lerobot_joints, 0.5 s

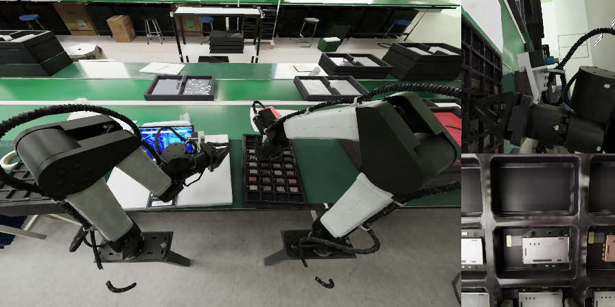R joints 25 97 55 -32 9 28, 318 -157 26, 30 -2 -95, -7 -100 0, 33. L joints -37 102 18 82 18 -84, 282 -1 133, 57 -82 -2, -7 -7 99, 22. Camera -77 -1 558, 62 -2 -79, -2 -100 1
{"right_j1.pos": 25.3, "right_j2.pos": 97.4, "right_j3.pos": 55.1, "right_j4.pos": -32.2, "right_j5.pos": 9.0, "right_j6.pos": 28.5, "right_grip.pos": 35, "left_j1.pos": -37.4, "left_j2.pos": 101.6, "left_j3.pos": 18.1, "left_j4.pos": 82.4, "left_j5.pos": 18.1, "left_j6.pos": -84.1, "left_grip.pos": 24}

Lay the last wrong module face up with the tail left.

{"right_j1.pos": 26.9, "right_j2.pos": 85.1, "right_j3.pos": 57.6, "right_j4.pos": -43.7, "right_j5.pos": 10.0, "right_j6.pos": 29.9, "right_grip.pos": 34, "left_j1.pos": -37.4, "left_j2.pos": 101.6, "left_j3.pos": 18.1, "left_j4.pos": 82.4, "left_j5.pos": 18.1, "left_j6.pos": -84.1, "left_grip.pos": 24}
